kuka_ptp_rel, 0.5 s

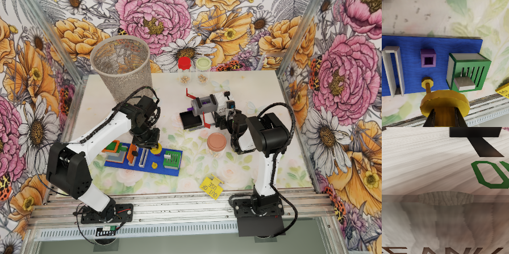R joints 11 118 34 66 -4 0, 449 -211 49, 93 23 -29, 24 -97 -2, 85. L joints -31 93 75 -68 15 -25, 234 114 129, -7 -25 -97, -10 -96 26, 20. Camera -155 -19 937, 51 -2 -86, -4 -100 0

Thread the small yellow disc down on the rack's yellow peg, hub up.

R: GRIP(74.9)
L: PTP_REL {A1 -4.92, A2 4.59, A3 -3.12, A4 2.40, A5 -2.35, A6 -8.19}
L: GRIP(8.5)
